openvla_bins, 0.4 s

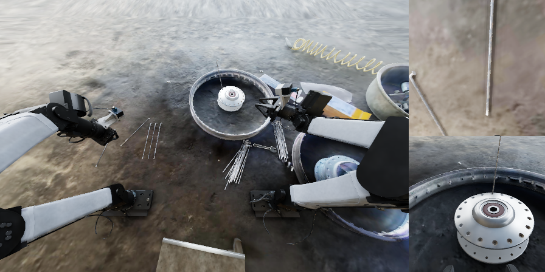R 257 -153 530, -76 -47 46, 63 -70 34, 39. L -413 0 521, -8 19 98, 83 56 -4, 23. Camera 562, 0 -41 -91

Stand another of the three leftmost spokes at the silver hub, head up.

128 128 128 128 128 128 109 137 123 156 106 135 125 61
